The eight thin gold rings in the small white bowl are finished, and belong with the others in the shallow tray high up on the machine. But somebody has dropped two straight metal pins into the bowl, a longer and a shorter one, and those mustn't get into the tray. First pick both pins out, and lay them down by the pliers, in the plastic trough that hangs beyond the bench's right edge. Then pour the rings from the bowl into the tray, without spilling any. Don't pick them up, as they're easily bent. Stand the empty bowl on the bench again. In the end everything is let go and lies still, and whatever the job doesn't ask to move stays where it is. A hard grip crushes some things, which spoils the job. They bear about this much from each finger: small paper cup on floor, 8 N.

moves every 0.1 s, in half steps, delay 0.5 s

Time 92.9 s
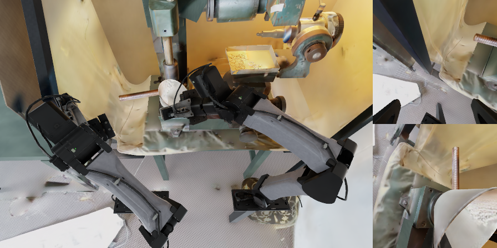C558 R490632345438566543480434572006 L427623320467572561588501548092

R443560484496492476500
R455554486496496478500
R461558485496498476500
R459558481496498476500
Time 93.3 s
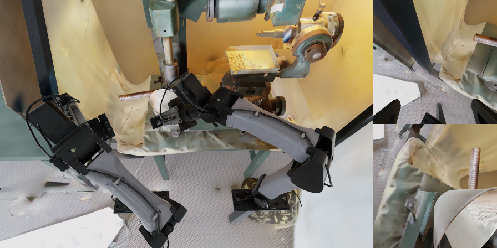C558 R483640344444573539471438573006 L427623320467572561588501548092

R450566476496496476500
R463560481496498478500
R471570484494500475500
R473572488496500476500
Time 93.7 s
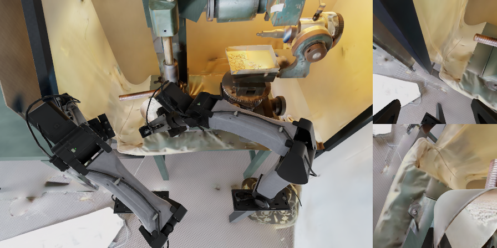C558 R475649341450579536461442572006 L427623320467572561588501548092

R465582485496500474500
R475572486496500476500
R486578497496500478500
R495582510496502478500
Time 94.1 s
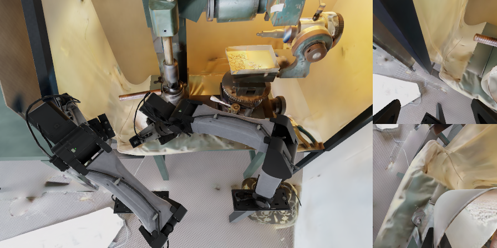C558 R467657338456583534453446570006 L427623320467572561588501548092

R495590516496502478500
R495582516498502480500
R495570514499502486500
R497556512501500492500
